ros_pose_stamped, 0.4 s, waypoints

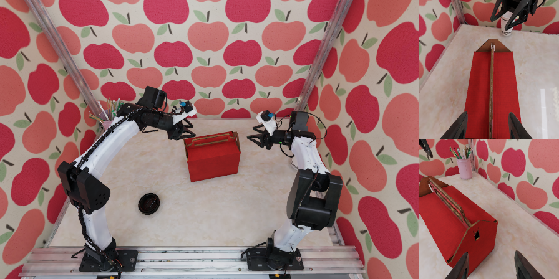R 420 -253 238, 50 79 -36, 84 -54 0, 50. L 392 -3 291, 19 -78 -59, -98 -21 -4, 44. Camera -139 -82 861, 65 1 -76, -1 -100 -2
right_pose: {position: {x: 0.4199, y: -0.2532, z: 0.2384}, orientation: {x: -0.723, y: -0.396, z: -0.497, w: 0.271}}
right_gripper: {position: 0.0499}
left_pose: {position: {x: 0.3922, y: -0.0031, z: 0.2913}, orientation: {x: 0.687, y: -0.569, z: 0.362, w: 0.269}}
left_gripper: {position: 0.0436}

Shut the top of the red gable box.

right_pose: {position: {x: 0.4200, y: -0.2532, z: 0.2386}, orientation: {x: -0.723, y: -0.396, z: -0.497, w: 0.271}}
right_gripper: {position: 0.0504}
left_pose: {position: {x: 0.3979, y: -0.0266, z: 0.2387}, orientation: {x: 0.703, y: -0.582, z: 0.315, w: 0.260}}
left_gripper: {position: 0.0425}
